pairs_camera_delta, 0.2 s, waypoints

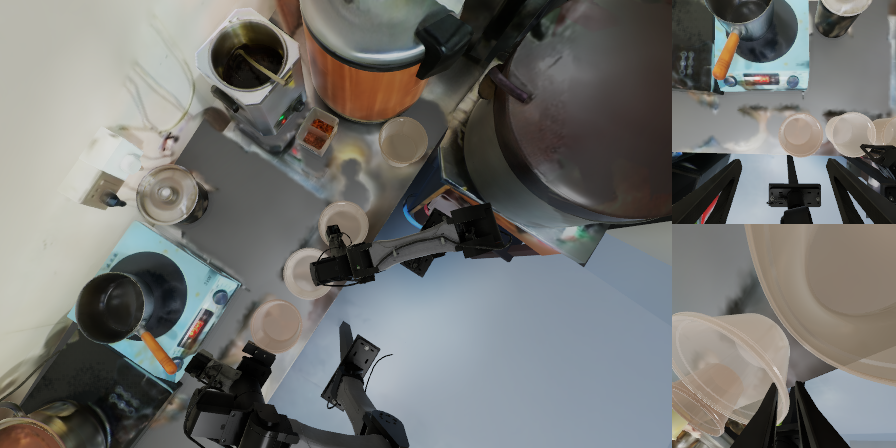R -8 129 971, -28 18 94, 94 -16 31, 20. L -207 299 720, -38 -14 92, 54 -84 10, 92. Camera 1055, 0 -13 -99

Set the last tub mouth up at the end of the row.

R: position x=+3 y=-5 z=-25 rotation rx=+0.1 ry=-0.4 rz=+0.1 grip=+6 | L: position x=+0 y=+0 z=+0 rotation rx=+0.0 ry=+0.0 rz=+0.0 grip=+1
